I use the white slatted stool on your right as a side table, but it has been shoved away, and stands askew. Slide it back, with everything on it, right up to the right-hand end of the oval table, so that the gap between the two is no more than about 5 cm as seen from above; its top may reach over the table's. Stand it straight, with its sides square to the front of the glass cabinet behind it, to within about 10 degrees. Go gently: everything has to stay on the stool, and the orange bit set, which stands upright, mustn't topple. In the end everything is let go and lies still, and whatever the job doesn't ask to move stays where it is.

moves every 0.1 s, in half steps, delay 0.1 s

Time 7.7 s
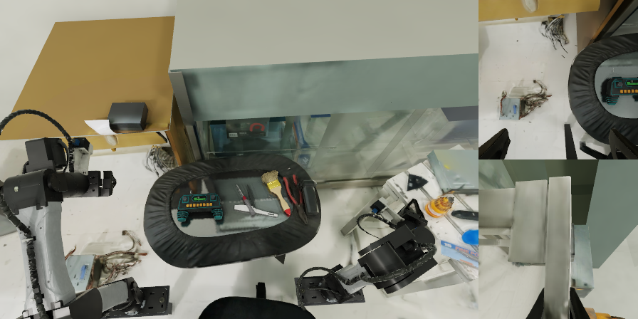C559 R641713337552512585510401508020 L403670332497588548600502504093

R442432572516504484490
R435432577516502482490
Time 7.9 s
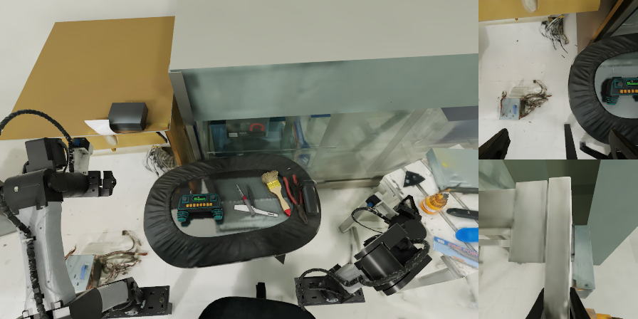C559 R638713340556513582511401508020 L403670332497588548600502504093

R427432578516500480490
R421432578516498480490
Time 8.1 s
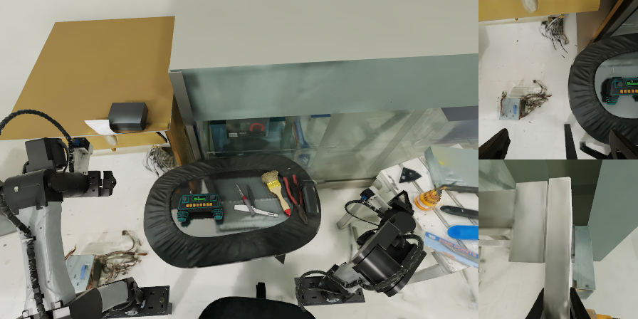C559 R634713344560513579512401508020 L403670332497588548600502504093

R413432577513496478490
R407432578513494478490
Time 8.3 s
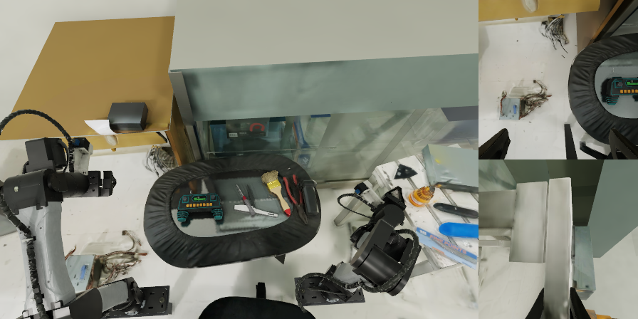C559 R630713348564513576512401507021 L403670332497588548600502504093

R401432579513492476490
R399432581511492476490
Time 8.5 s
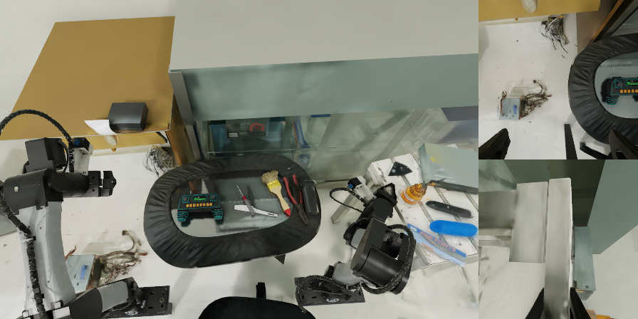C559 R625713351567513573513401507021 L403670332497588548600502504093

R397430581511490474490
R395430581511490476490
